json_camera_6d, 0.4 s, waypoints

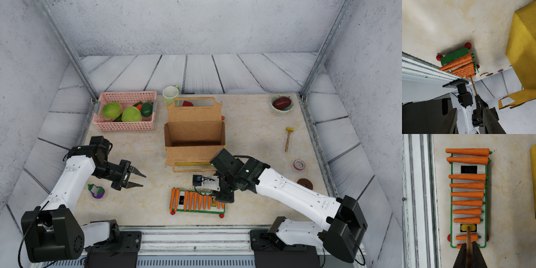R 44 212 823, -42 47 77, 6 -84 55, 7. L -218 171 839, 73 38 57, 29 -93 25, 30. Camera 950, -2 -55 -83
{"right": {"position": [0.044, 0.212, 0.823], "rotation": [-0.904, -0.278, -0.324, 0.061, -0.835, 0.547], "gripper": 0.007}, "left": {"position": [-0.218, 0.171, 0.839], "rotation": [-0.621, 0.016, 0.783, 0.286, -0.926, 0.246], "gripper": 0.030}}

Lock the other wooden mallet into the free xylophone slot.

{"right": {"position": [0.044, 0.212, 0.826], "rotation": [-0.907, -0.274, -0.321, 0.061, -0.837, 0.544], "gripper": 0.026}, "left": {"position": [-0.218, 0.171, 0.839], "rotation": [-0.621, 0.016, 0.784, 0.287, -0.926, 0.246], "gripper": 0.030}}
